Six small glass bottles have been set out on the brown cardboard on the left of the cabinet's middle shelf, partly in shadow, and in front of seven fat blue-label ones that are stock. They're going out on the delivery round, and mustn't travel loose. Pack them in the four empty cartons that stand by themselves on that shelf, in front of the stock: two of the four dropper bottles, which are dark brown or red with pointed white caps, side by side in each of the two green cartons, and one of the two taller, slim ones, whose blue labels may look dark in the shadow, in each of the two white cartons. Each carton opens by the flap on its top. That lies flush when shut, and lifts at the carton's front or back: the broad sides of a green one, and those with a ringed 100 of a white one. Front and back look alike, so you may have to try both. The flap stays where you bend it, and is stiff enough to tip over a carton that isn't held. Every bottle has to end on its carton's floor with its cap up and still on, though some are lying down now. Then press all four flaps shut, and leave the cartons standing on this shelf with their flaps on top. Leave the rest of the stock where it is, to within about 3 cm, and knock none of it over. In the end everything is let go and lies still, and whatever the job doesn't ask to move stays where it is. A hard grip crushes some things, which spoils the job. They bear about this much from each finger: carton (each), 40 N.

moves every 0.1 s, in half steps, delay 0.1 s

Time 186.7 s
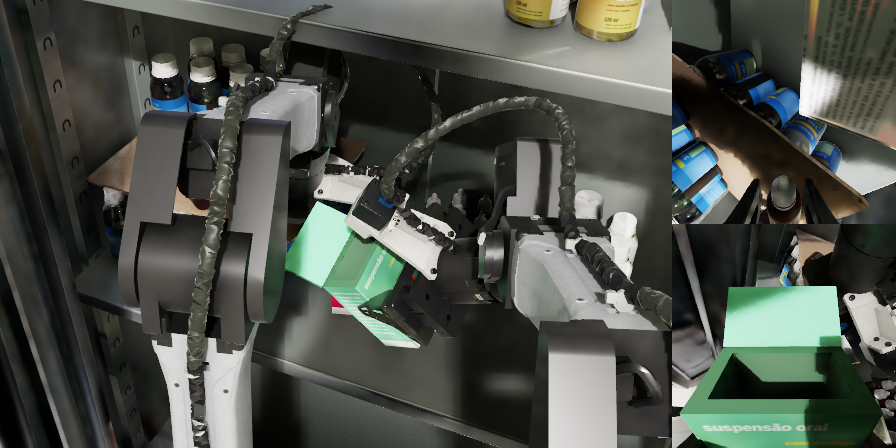C538 R507638399436554555543466584076 L483649443489583555491554417032

L490512510503494503500
L490512510503494503500
L490510509503496503500
L491508506
L492508502
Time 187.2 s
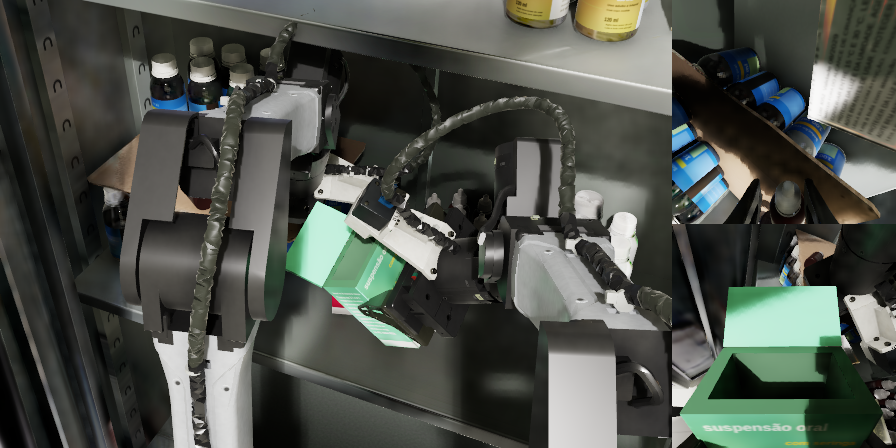C538 R507638399436554555543466584076 L482650445488581557492556418032

L496508499
L497508497
L499508494
L497508495
L499508494
L499508494
L499506496
L499506496
L499506496
L499506496
L499506496
L499506496
L499506496
L499506496
L499506496
L497506495498500500494
L492508494498500500494
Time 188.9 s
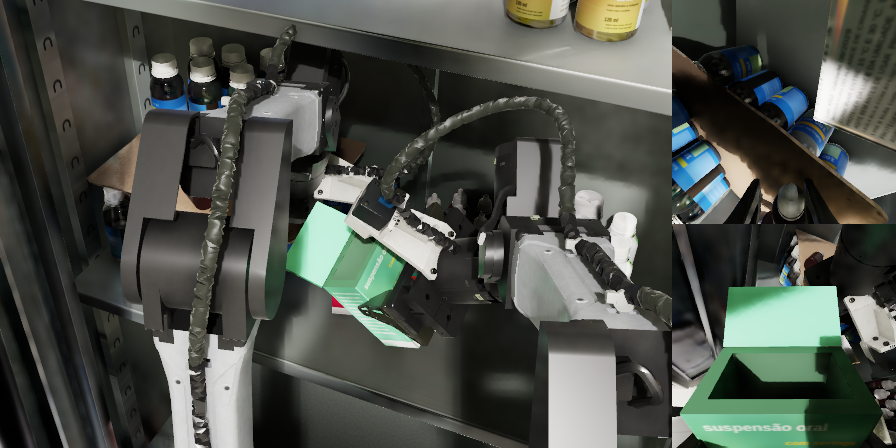C538 R507638399436554555543466584076 L482650445487581557492557418031

L492506494498500500488
L493504496500500500488
L493502497500500500488
L494500499500500500490
L494500499500500500494
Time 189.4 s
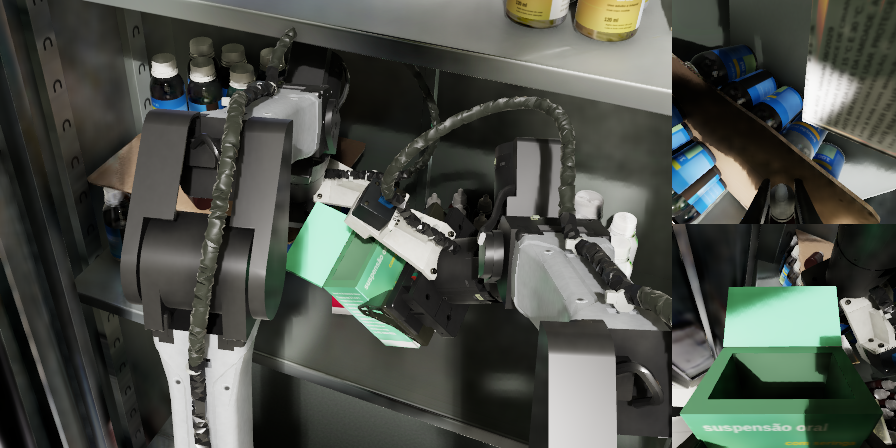C538 R507638399436554555543466584076 L482651445487582556491556417018

L494500499500500500494
L494500499502500500494
L494500499502498500504
L494500499
L494500499
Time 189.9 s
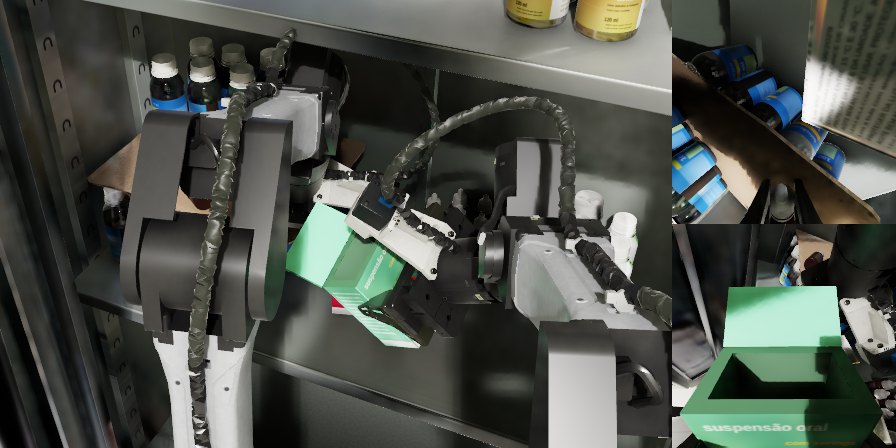C538 R507638399436554555543466584076 L482651445487581557491556418018

L494500499
L494500499
L494500499
L494500499
L494500499
R501504498494504499500 L501480504506502490500
R503506495485508499500 L510460510512506483500
R503506495482512500500 L522440532528518469500
R506502499480514501500 L533422552544528459500
R503492503480514503500 L541408569558538448500
R500486508482512504500 L549394577567544442500
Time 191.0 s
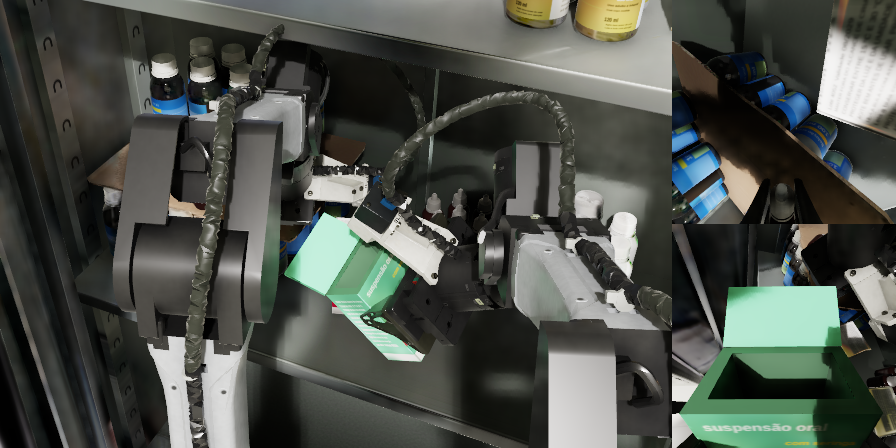C538 R508641398439559553547474584076 L481650447498579562494561421018

R498484509490508502500 L551390570565542444500
R498486509 L548388559562538449500
R499488506 L546384547559532454500
R498486509 L538380540558526456500
R498484509 L529370528558520456500
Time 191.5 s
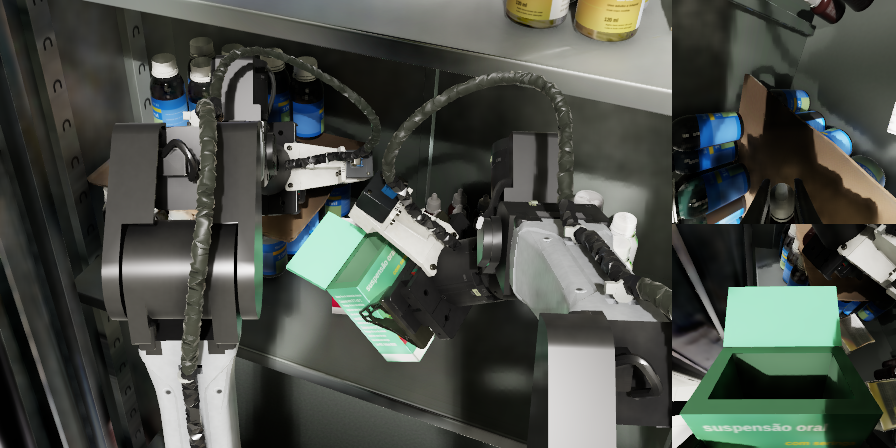C538 R509641398440562551551480584076 L484646454529560575504577436018

R498484509 L522362517558516456500
R497486507 L512346481558508448500
R499492504 L502322448560502441500
L493310409554492442500
L485306393549486446500
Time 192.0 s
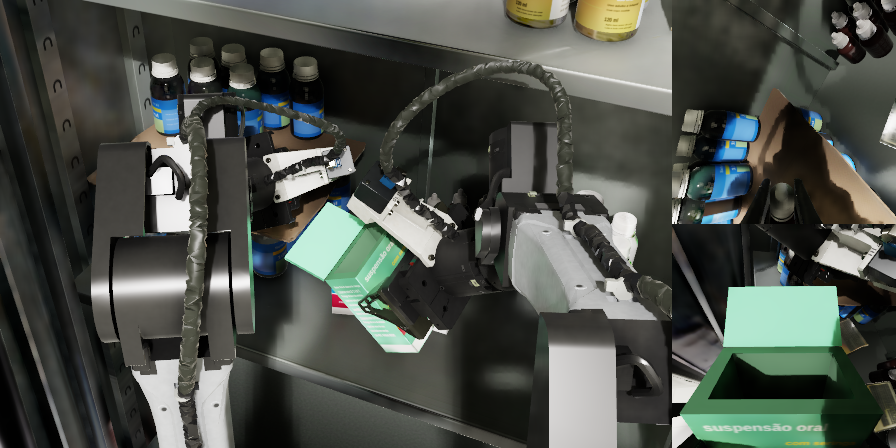C538 R508638399440561552551479583076 L484642449542540582528580447018

L487318380537484446500
L487338372526482445500
L492362375514486435500
L498384375501490426500
L506408400495498425500
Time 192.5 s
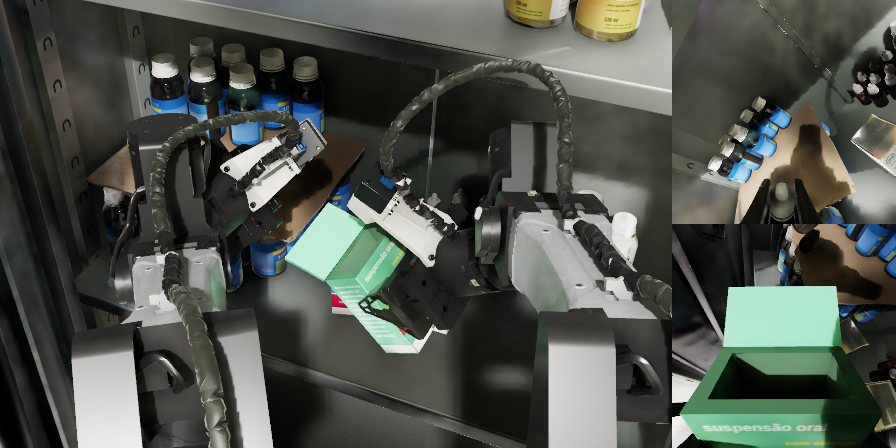C538 R508639399440561552551480583076 L479621424536518591561570462018

L514424419492504430500
L520438444492508438500
L521444456494510446500
L521444464497510453500
L521442468500512457500
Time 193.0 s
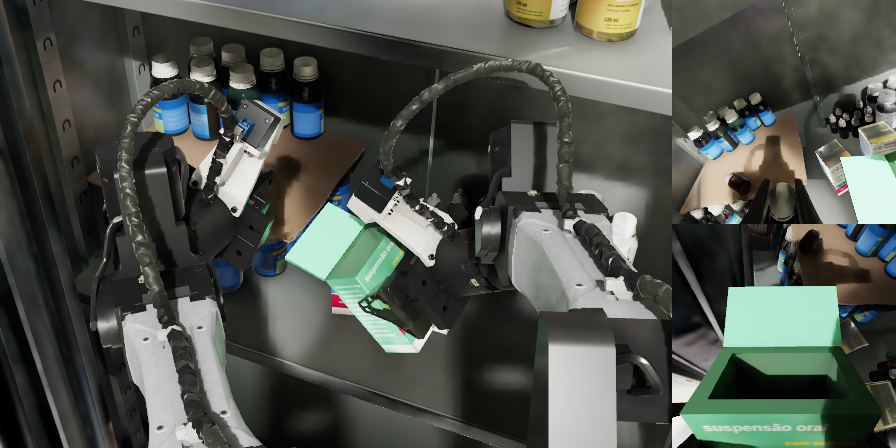C538 R508639399440561552551480583076 L479617412539515591584535458018

L522442470503512458500
L524442472503514458500
L525442474502514456500
L527438475504516456500
L528436477503516452500
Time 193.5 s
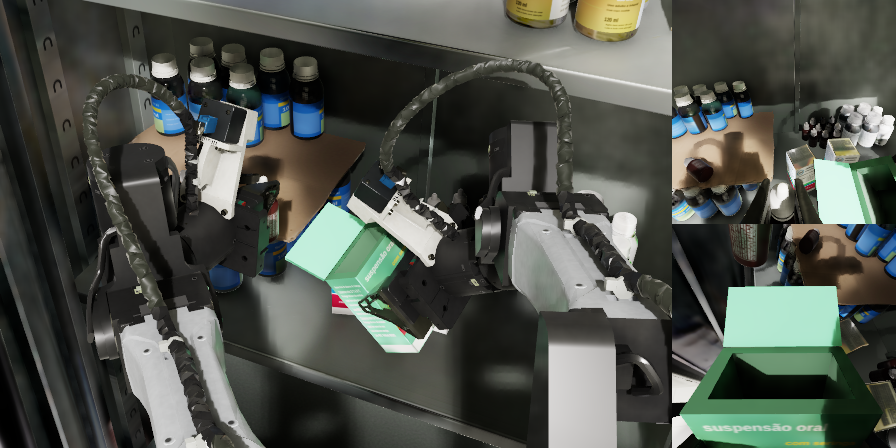C538 R508639399440561552551480583076 L481618409546514588589502454018

L530432477505518450500
L530430477503518444500
L530430477500520438500
L535440475498520437500
L533444476498518439500
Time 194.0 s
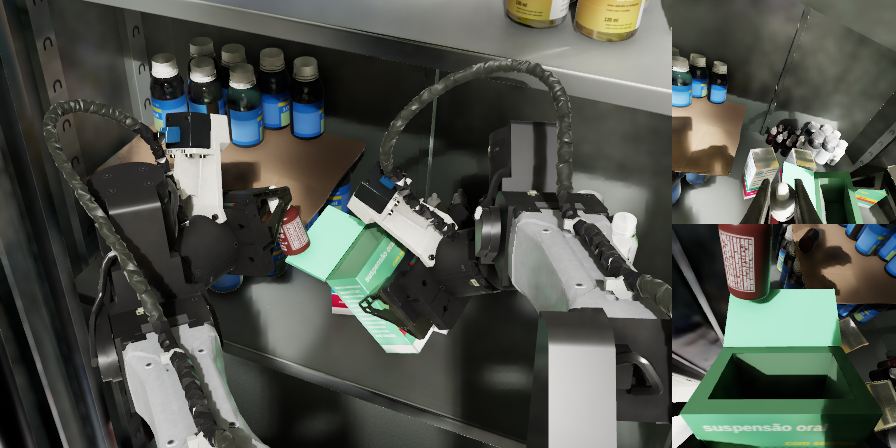C538 R508639399441562552551480583076 L484619407554508584579461453018

L547462471507514459500
L560476468514512480500
L549466472521510495500
R498496500 L528446481527504502500
R492490502507496504500 L519444485523506503500
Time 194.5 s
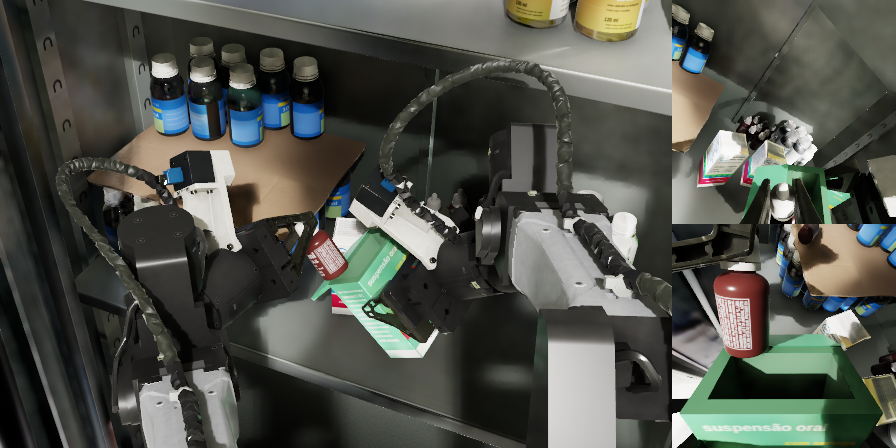C538 R509640399442564551552481583076 L490625404557503582566440455018

R494490501507496504500 L515442486524506505500
R494490499507496504500 L515444486524508505500
R494492499505496503500 L515446486521508503500
R495494497 L514454489519508504500
R497498497 L514460489515508503500
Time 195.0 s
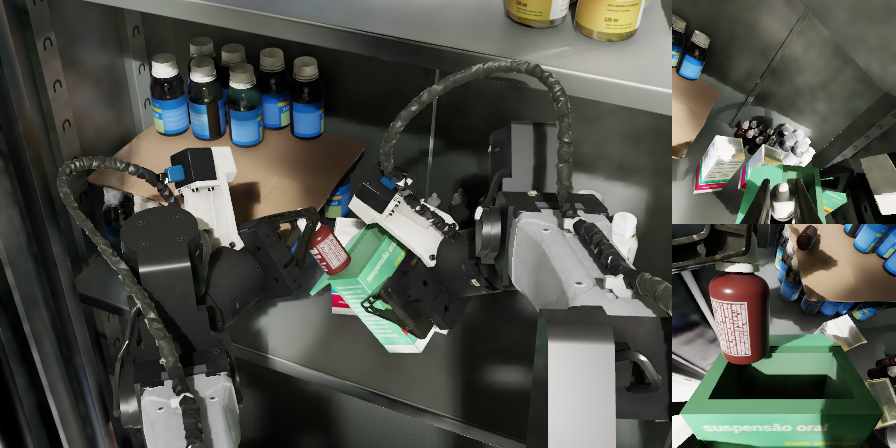C538 R509639400441562552552479583076 L490622403557500582566442453018

R499500494 L511468493511506504500
R501504494 L505478497507504503500
R503506493 L500488500
R505510495 L495494503
R505512497495504497500 L493496504
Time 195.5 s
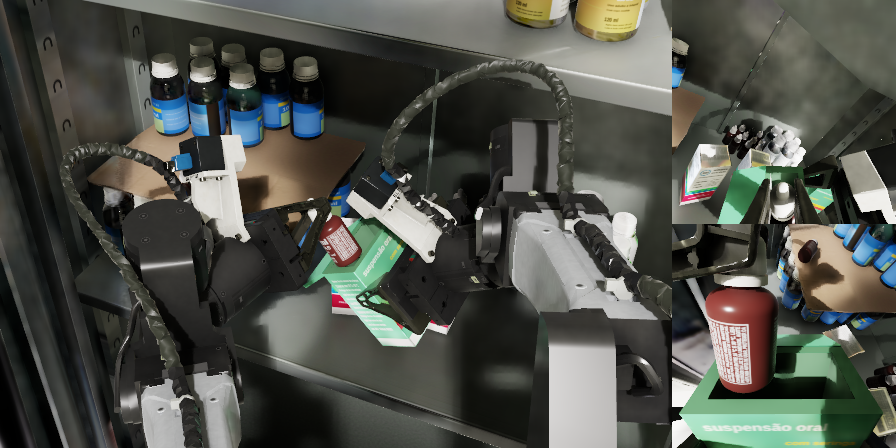C538 R508637400439559553551478583076 L493619402562497579564445447018

R505514497495504497500 L493496504
R505512497495504497500 L493496504
R506508499 L495498503
R506504501 L495498503
R504504501 L497500503
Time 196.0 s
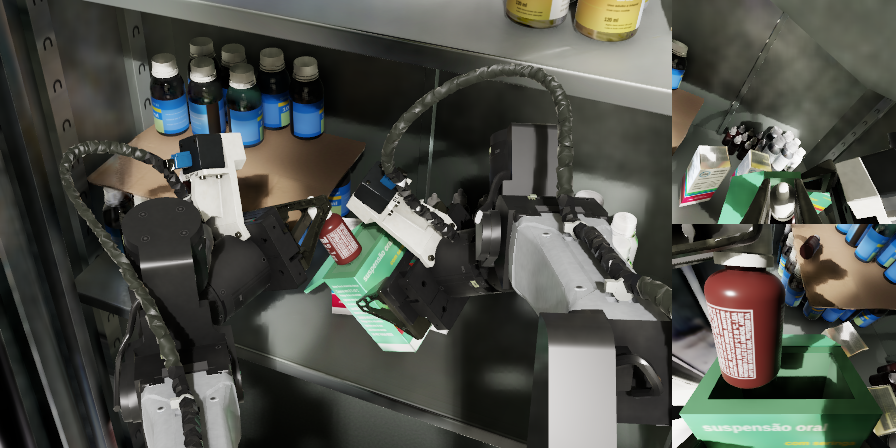C538 R508638399439560552551479584076 L493618402562496578564445447018

L497500503
L496500501
hold
hold
hold
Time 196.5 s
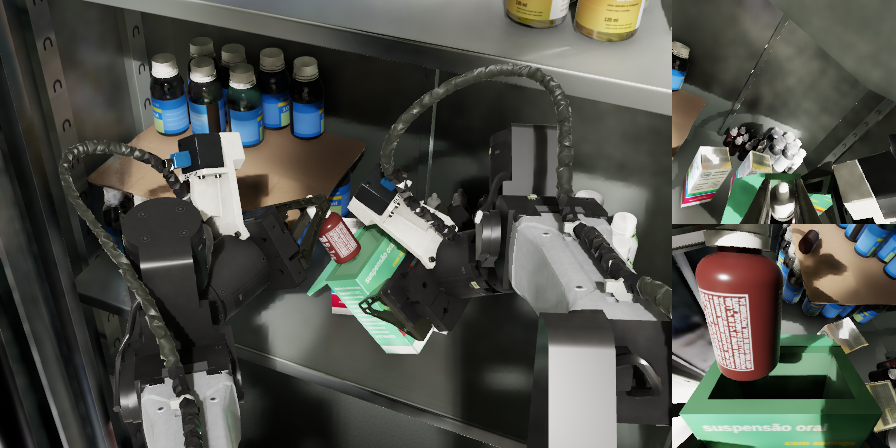C538 R508639399440561552551479583076 L493618402561496579565445447018

hold
L496500501505496497500
L496498501508492492500
L500508500506494492500
L508524498501496494500
L518534496497502495500
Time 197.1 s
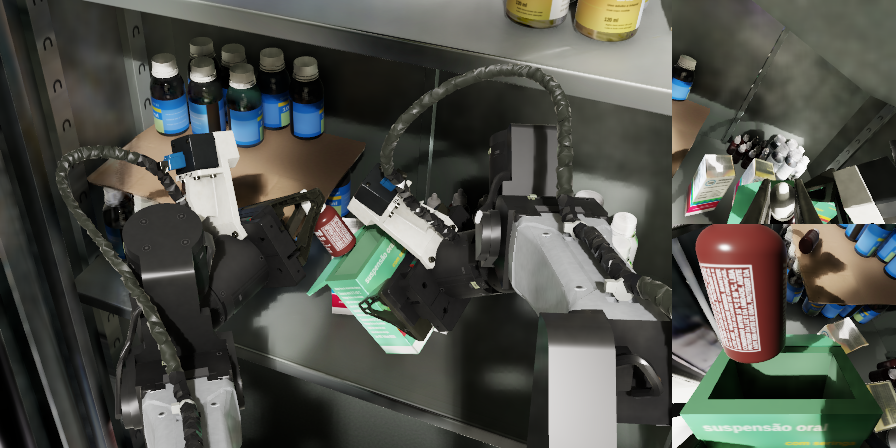C538 R508639399440561552551479583076 L492617403558492581566447447018

L523540493495504495500
L517534494495502495500
L511526495
L505516497
L505516497
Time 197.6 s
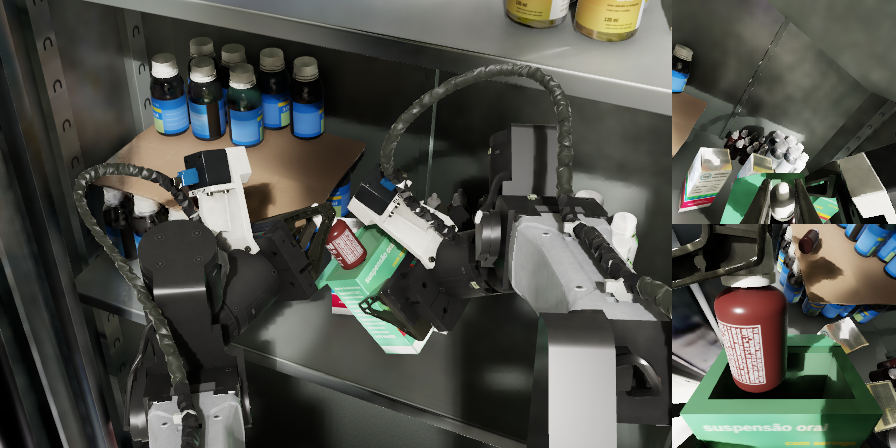C538 R508639399440561552552479583076 L494620402558492581566446448018

L505518497
L507518496495504497500
L505514497
L503508497
L503506497
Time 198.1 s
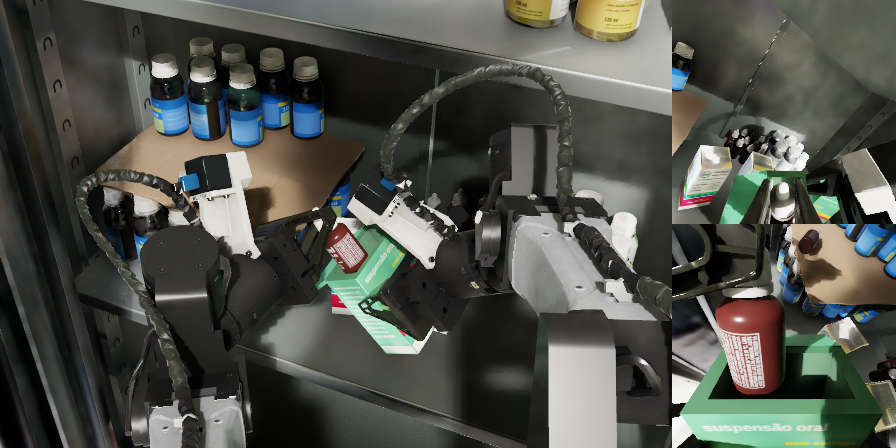C538 R508639399440561552552479583076 L494621402558492581565445448018

L503504497
hold
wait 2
L505510497500498500500
L509516496502496500500
L513522495
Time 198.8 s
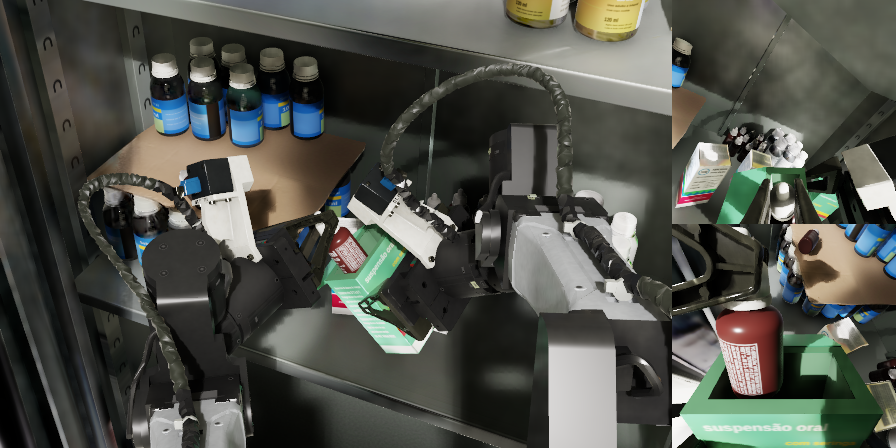C538 R508639399440561552552479583076 L495623401559493580564444448018

L510518500506494501500
L510516500506494501500
L514518499504496501500
L506508501506494501500
L499498502507494503500
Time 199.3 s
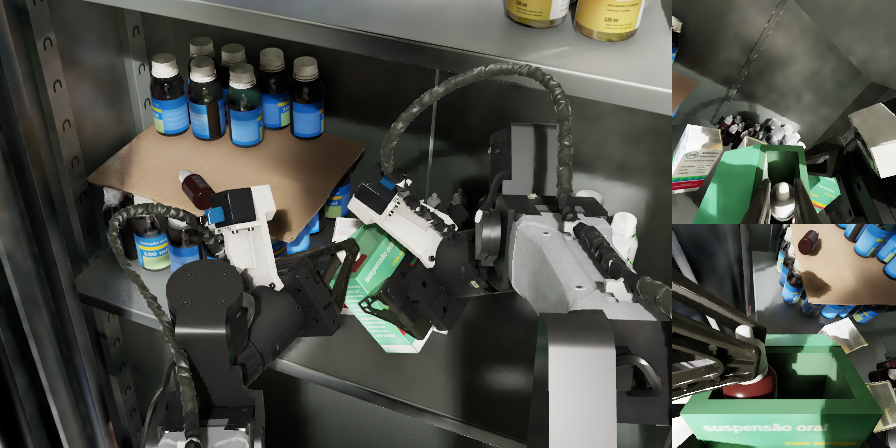C538 R508639399441561552552479583076 L500629399560493580563443447018

L497496503505496503500
L497496505
L497496503
L497496503
L499496502
L499496502
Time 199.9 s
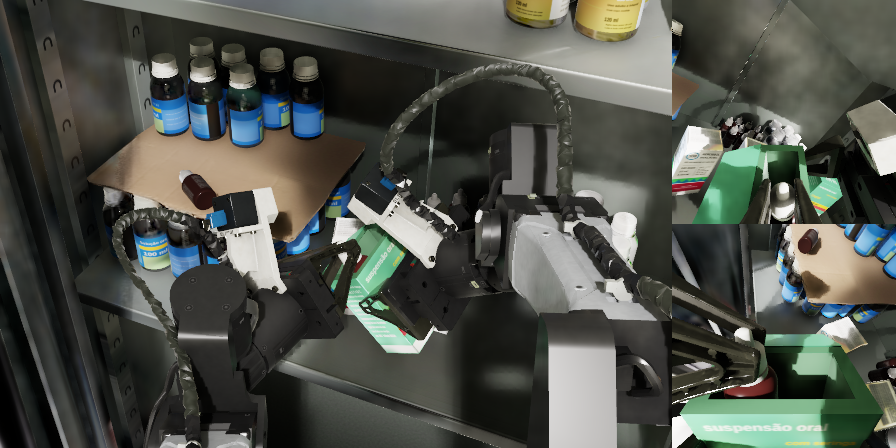C538 R509639399441561552552479583076 L500629399559492580564444447018

L499496502
L499496502
L499496502
L499496502
L500496502
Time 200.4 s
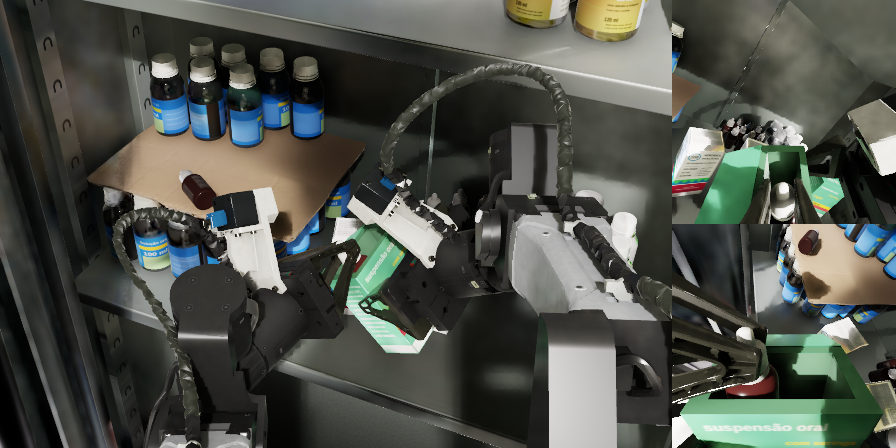C538 R508639399440561552552479583076 L500629399559492580565445447018

hold
L500496500502500500521
L500496500502500500521
L500496500502500500513
hold
hold
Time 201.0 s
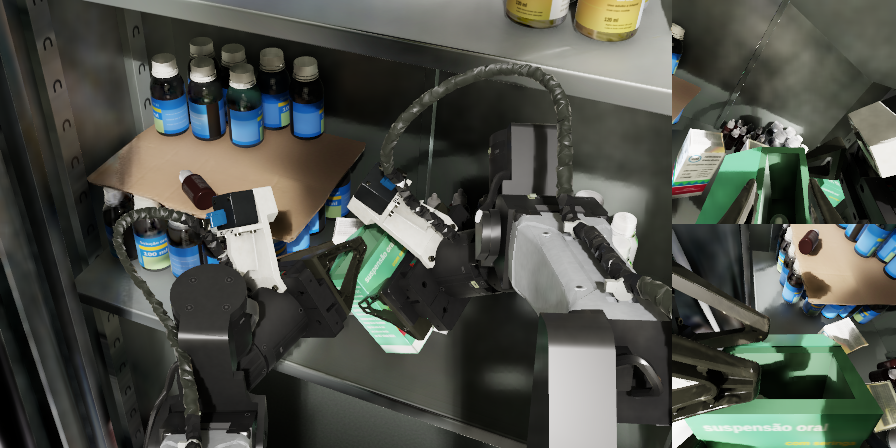C538 R508639399440561552551479583076 L500628399559491581565445447038

hold
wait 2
L489494496496504499500
L477486491491508498500
L453476503490500502500
L441478512486492503500
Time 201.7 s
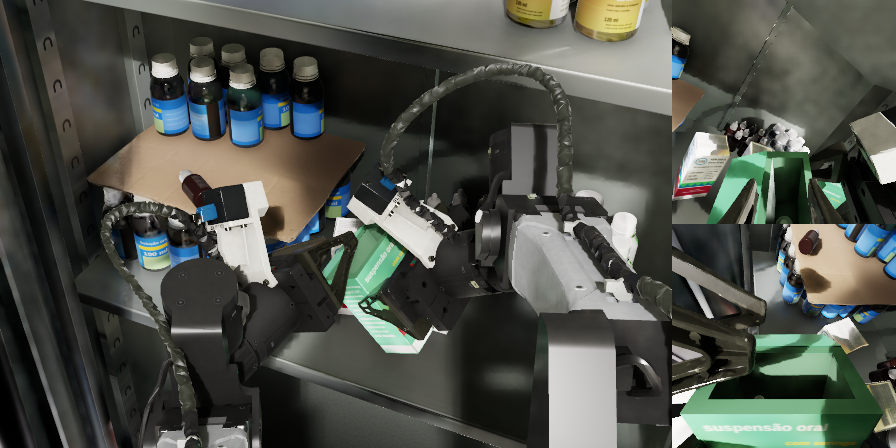C538 R508639399440561552551479583076 L496627400557492582566445448038

L431502541478472513500
L421530566470454521500
L411552586461442527500
L399562597456434533500
L397558598457434537500
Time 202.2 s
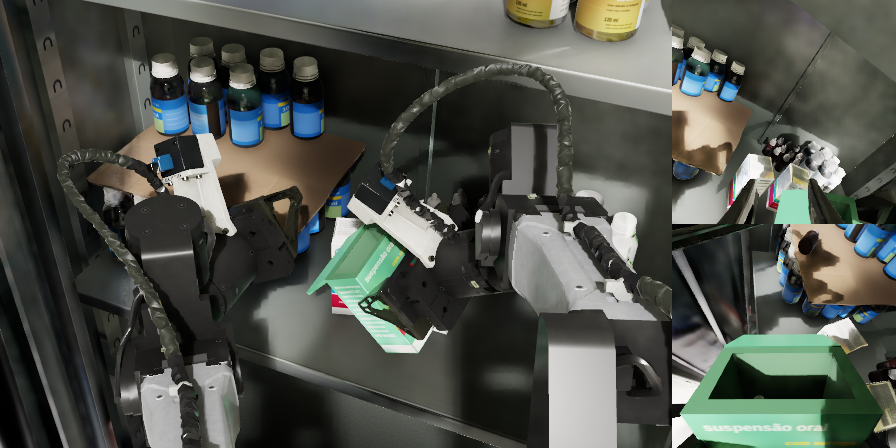C538 R508639399440561552551479583076 L482623411538504593580449470038

L396550594458434540500
L398550589456436541500
L398546583457436543500
L402552580450440542500
L405564575444440540500
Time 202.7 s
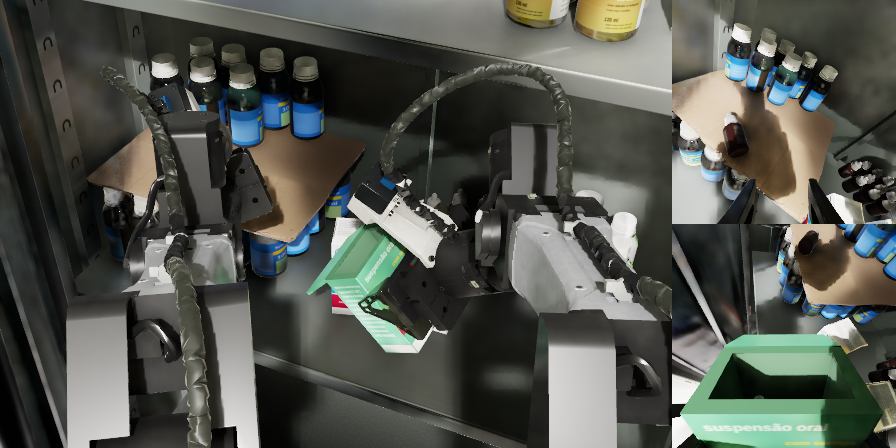C538 R508639399440561552551479583076 L466630434498533594593466514038

L414574571436446533500
L423582565432450526500
L442570561442460517500
L459558555453470511500
L476542520468480505500
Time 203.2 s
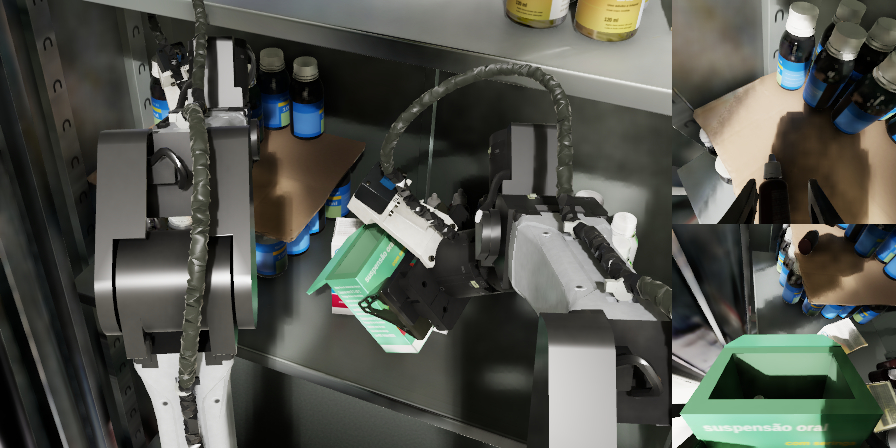C538 R508639399440561552551479583076 L454639455467557575589492545038

L484532493478488503500
L490528476484492502500
L493522479488494501500
L494518483490494500500
L494516485492496500500
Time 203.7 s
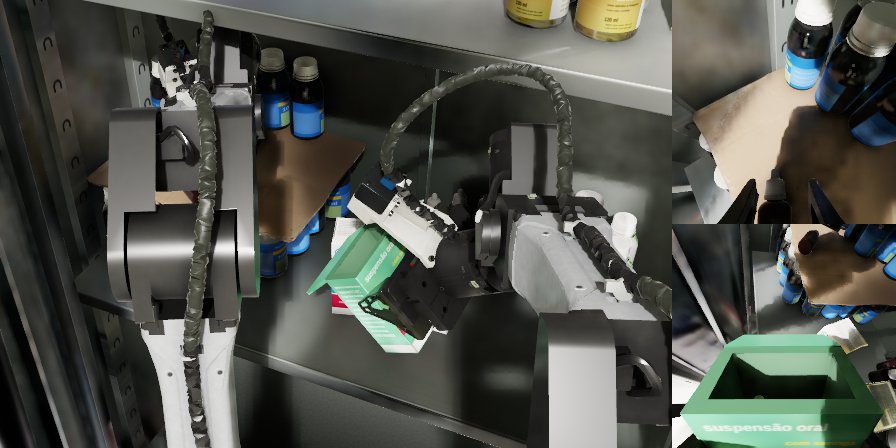C538 R508639399440561552551479583076 L452642458462562569586498550038

L495514489494496499500
L498510492
L499506494
L499504496
L500504498
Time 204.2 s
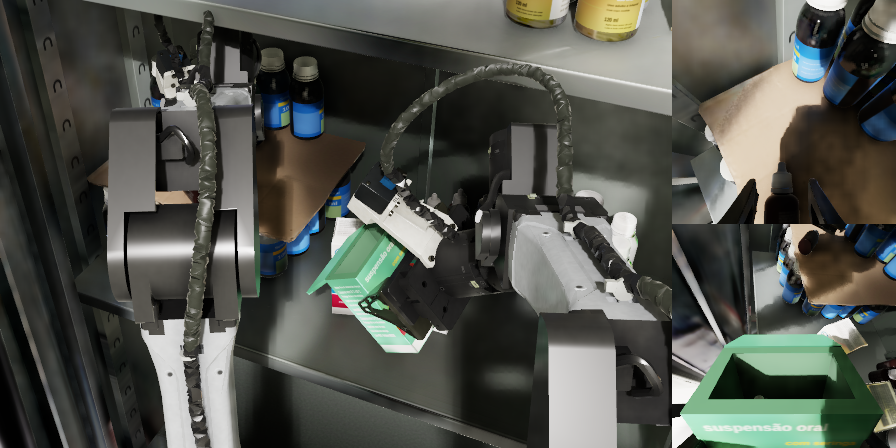C538 R508639399440561552551479583076 L451643456460564566585499552038

hold
hold
L504530491486500491500
L508558482471498482500
L508560490471498482500
L507550503476500483500
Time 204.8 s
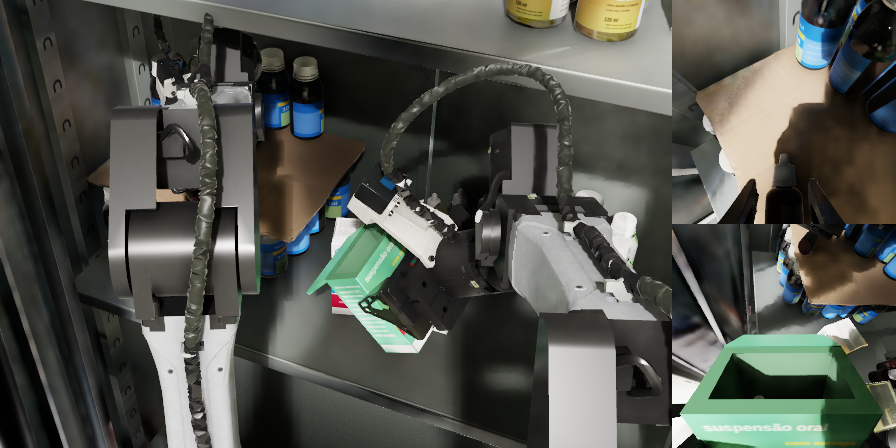C538 R508639399440561552551479583076 L452647455462569561585500553038

L503528503487502487500
L499510504494502491500
L499502502499500494500
L497500503
hold
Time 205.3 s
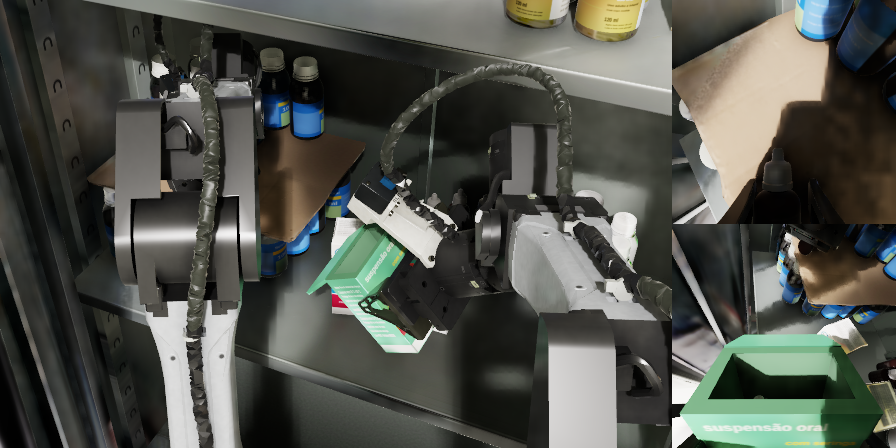C538 R508639399440561552551479583076 L453652455465575556585501553038

hold
L497500503
hold
hold
hold
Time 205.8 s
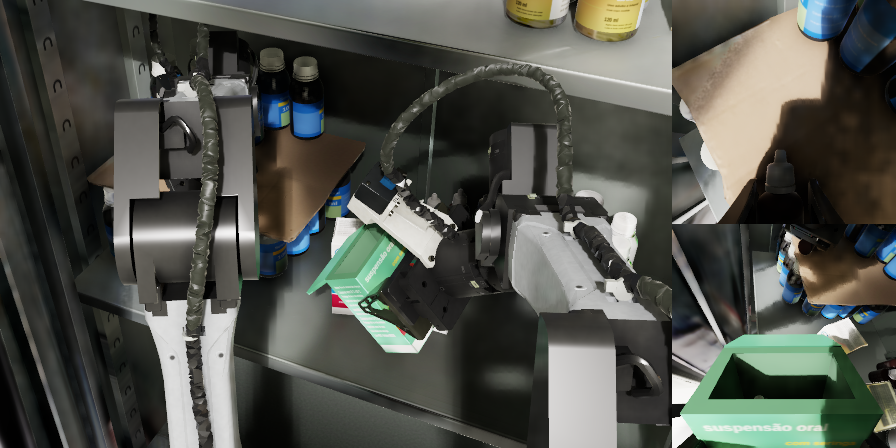C538 R508639399440561552551479583076 L452652455466576555585500553038

hold
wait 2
L498500500500500500494
L496498501500502500494
L496498501500502500488
L498498500500500500488
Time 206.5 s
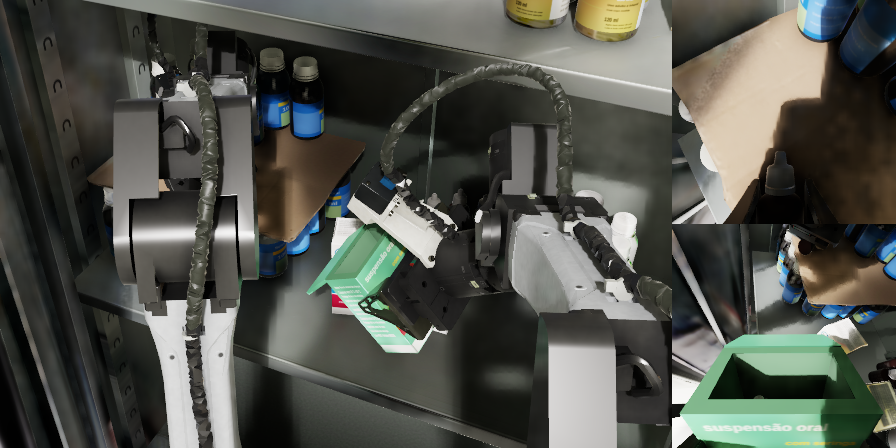C538 R508639399440561552551479583076 L452652455466576555585499553031

L500498500500500500488
L500500500498502500488
L500500500498502500494
L500498500500502500494
L500498500500500500494
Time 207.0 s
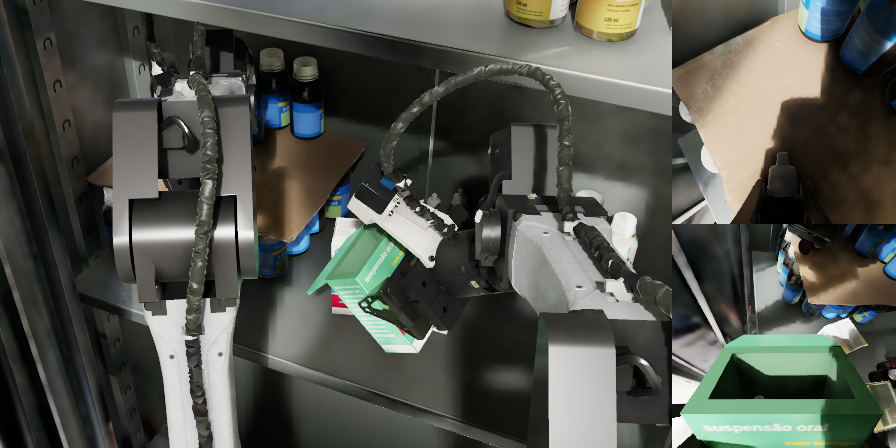C538 R508639399440561552551479583076 L452652455467577555585499553027

L500500500500500502504
L496480501510498508500
L495460503521494512500
L507456494524480505500
L519454483522468497500
L527452482526458490500
L528456481529452485500
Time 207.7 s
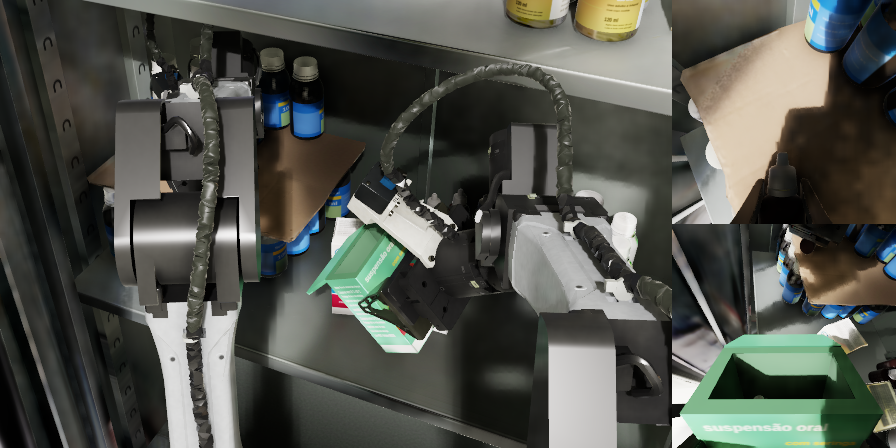C538 R508639399440561552551479583076 L453650455462573556580496559027

L522460479534442480500
L517464476538436477500
L516466474542430476500
L518468471544426476500
L523474468544424476500
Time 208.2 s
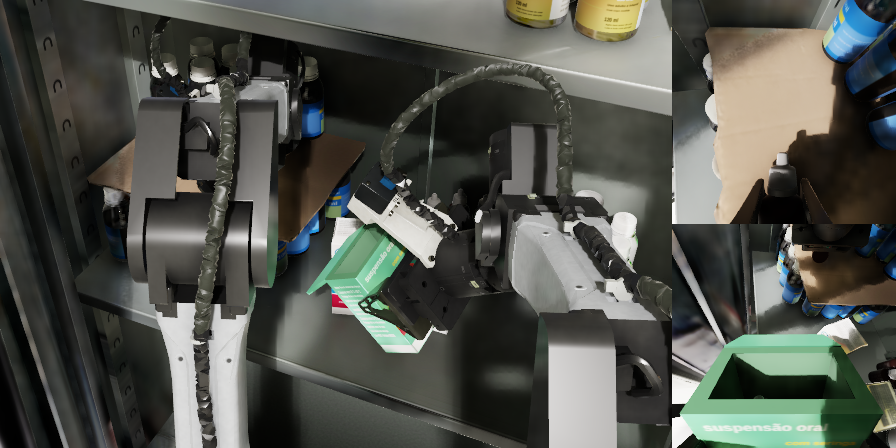C538 R508639399440561552551479583076 L459649454454570554556476579027

L525476467546424475500
L528482469544430477500
L530492470541436480500
L527506473532448486500
L526514480524458490500
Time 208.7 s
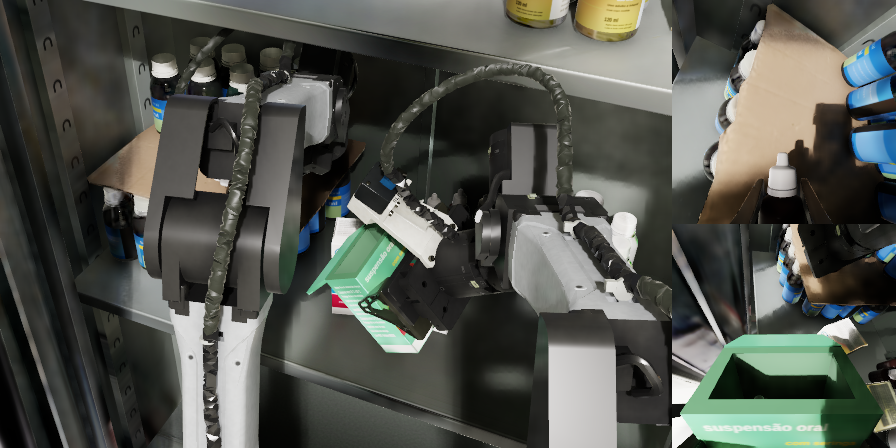C538 R508639399440561552551479583076 L467647450445566551518450584027

L514520489514474497500
L505522497505486503500
L497512497503492505500
L497510497501496506500
L499510494499496506500
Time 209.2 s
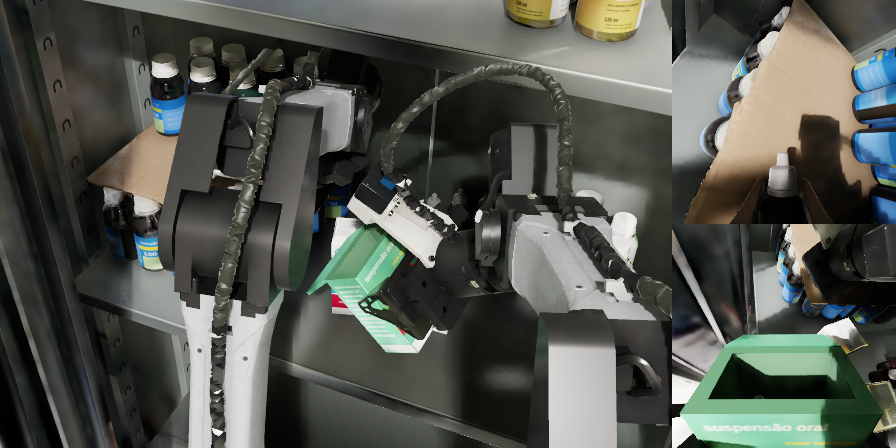C538 R508639399440561552551479583076 L470649450442565549506443582027

L498510492497496505500
L498510492497496505500
L498510492497496505500
L498510492497498505500
L498510492495498505500
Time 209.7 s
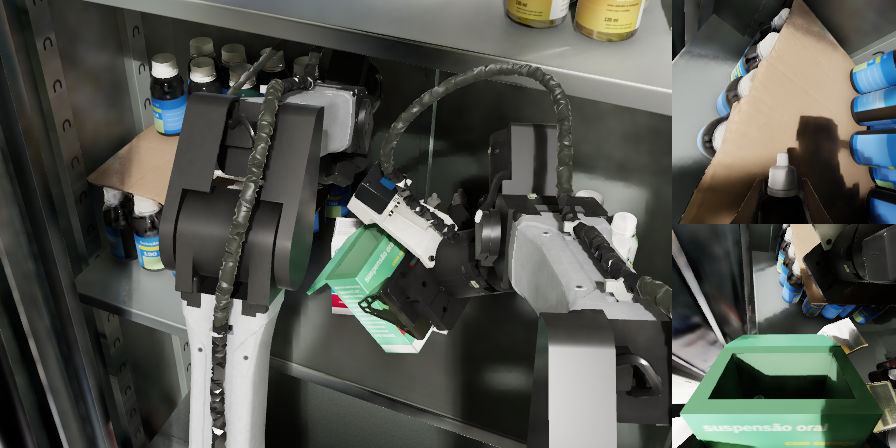C538 R508639399440561552551479583076 L470649450441563549505442581027

L498510492
L498510492
L499508494
L501508496
L501508496
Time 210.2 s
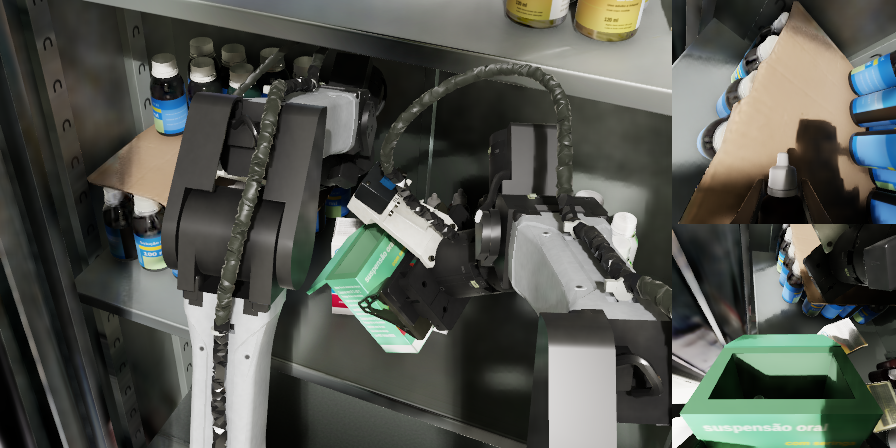C538 R508639399440561552551479583076 L470649450439562549506441581027

L501508496
L499508496
L501508496
L501508496
L501508496
L501508496
L501506496
L501506496
L501506496498502499517
L501506496498502499517
L501510494496502499512
L501514487491502498500
L501514487491502498500
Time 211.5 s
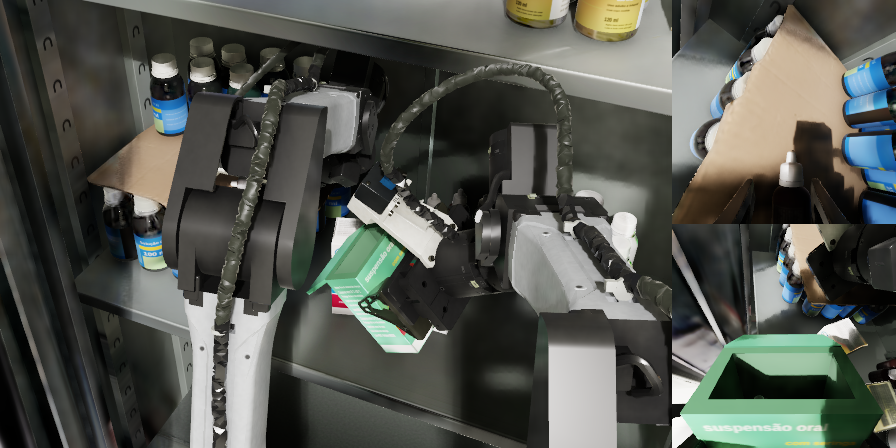C538 R508639399440561552551479583076 L470648451438560551506439579042

L501514487491502498500
L501514487491502498500
L501514487491502498500
L504504483490506494500
L507496478488512491500
L510496481489522478500
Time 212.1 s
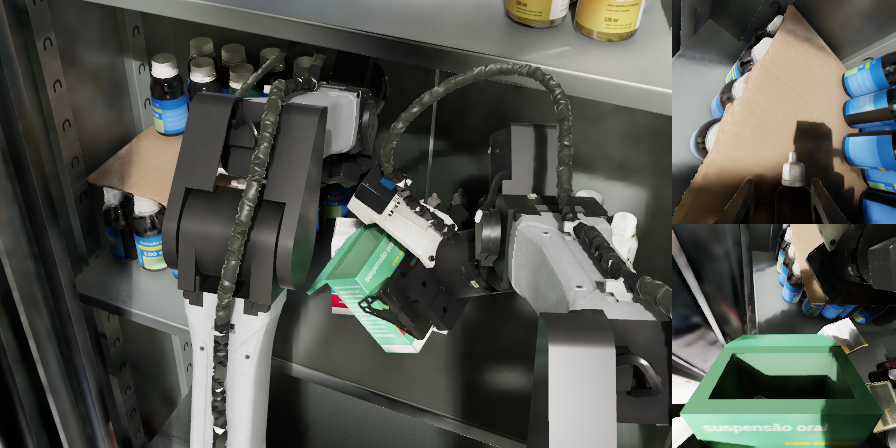C538 R508639399440561552551479583076 L470648450439561550506440580042

L514498489490530465500
L511498495494534458500
L511496502496534458500
L513496505498536457500
L516494509500538457500
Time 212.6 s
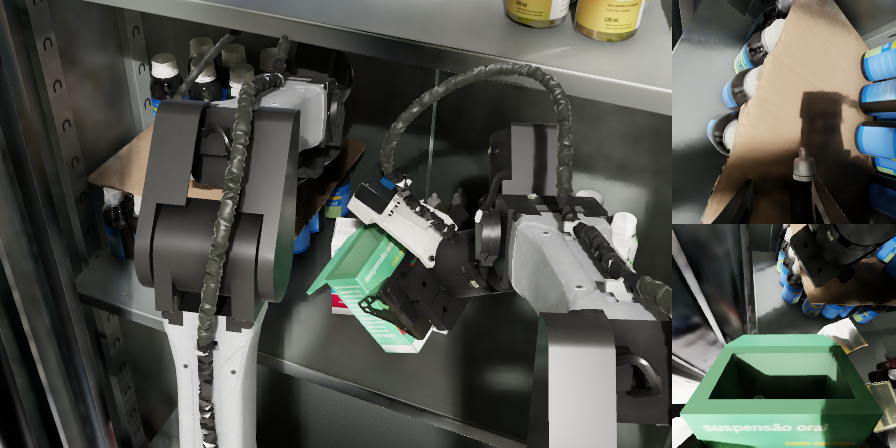C538 R508639399440561552551479583076 L469649447458574553505444583043

L516492507501538459500
L516492507503536458500
L515492505503536460500
L515490503503534460500
L516490500503536460500
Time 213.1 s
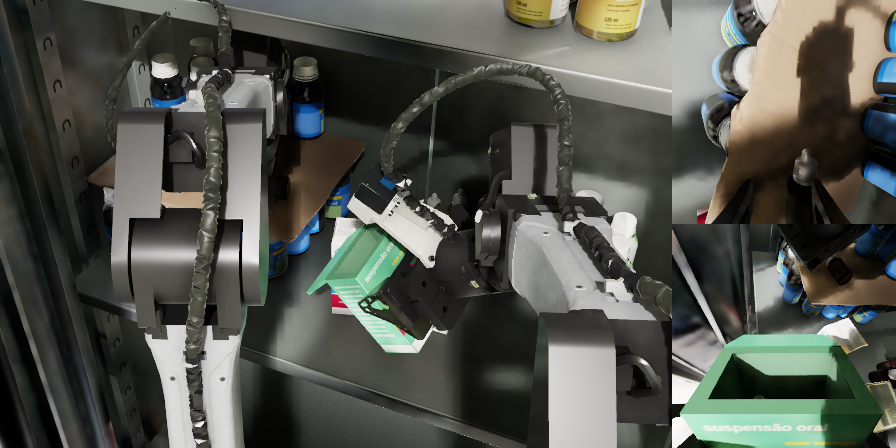C538 R508639399440561552551479583076 L469649448489582556505445583043

L514488499503536460500
L504488501502532463500
L491488506501526467500
L492490508501518479500
L494490508504510491500
